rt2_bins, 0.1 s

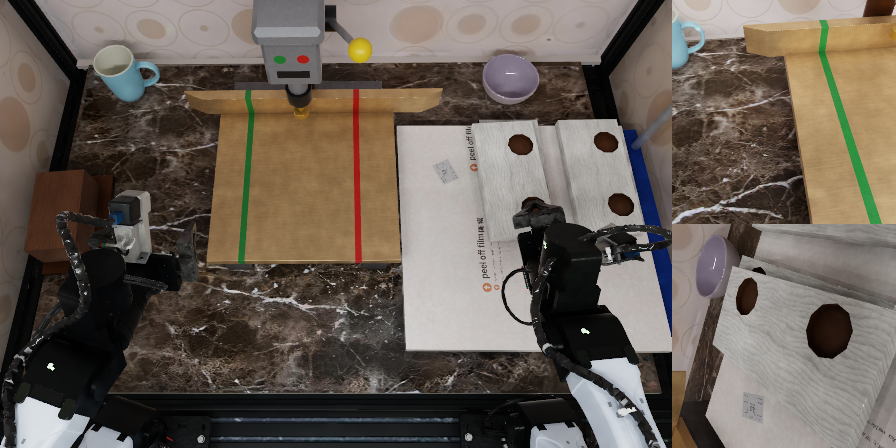R 296 -320 187, 80 -19 -58, -60 -34 -72, 92. L 280 247 248, 90 -9 -42, -10 -100 0, 91. Camera -6 -15 942, 39 1 -92, 0 -100 -1

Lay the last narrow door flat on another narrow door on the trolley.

0 129 127 130 128 129 129 0 128 128 128 128 128 128 0
